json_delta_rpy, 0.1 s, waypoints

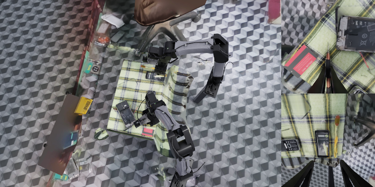R 357 -209 96, 13 4 -99, 19 -98 -2, 68. L 306 110 16, 22 29 -93, 81 -59 1, 11. Camera 249 327 1296, 12 -27 -95, -92 -40 0

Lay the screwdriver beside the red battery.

{"right": {"position": {"x": 0.6, "y": 0.4, "z": 0.1}, "rotation": {"roll": -0.2, "pitch": -0.3, "yaw": 0.0}}, "left": {"position": {"x": -5.4, "y": 6.5, "z": -2.0}, "rotation": {"roll": 1.3, "pitch": 1.3, "yaw": 0.2}, "grip": 0.00}}
